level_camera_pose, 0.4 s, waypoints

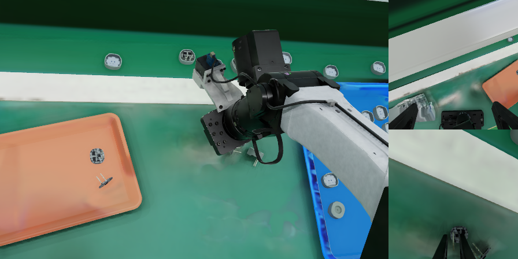R 225 687 264, -7 99 14, 87 -1 49, 17. L -293 403 272, 13 88 45, 97 -1 -26, 94. Camera 705, 24 90 35, 97 -26 0
R556672316493599514587499549017 L427601318513588545597499474094

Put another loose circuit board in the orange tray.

R556672316492599514586500551000 L427601318513588545597499474095
